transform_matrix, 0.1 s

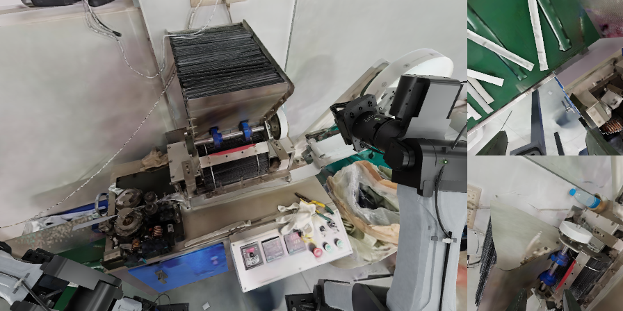R 315 -258 501, 91 15 -39, -28 -47 -84, 33. L 103 511 171, 16 10 -98, 93 -36 11, 69. Camera -73 -6 832, 65 -2 -76, -6 -100 -3
right matrix: 0.310 -0.283 0.907 0.315 -0.871 -0.467 0.152 -0.258 0.381 -0.838 -0.392 0.501; gripper: 0.033
left matrix: 0.345 0.925 0.158 0.103 0.927 -0.362 0.097 0.511 0.146 0.113 -0.983 0.171; gripper: 0.069

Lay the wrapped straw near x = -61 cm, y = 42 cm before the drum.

right matrix: 0.351 -0.321 0.880 0.316 -0.888 -0.411 0.204 -0.258 0.296 -0.853 -0.429 0.486; gripper: 0.034
left matrix: 0.204 0.973 0.105 0.080 0.975 -0.212 0.071 0.533 0.091 0.088 -0.992 0.152; gripper: 0.068
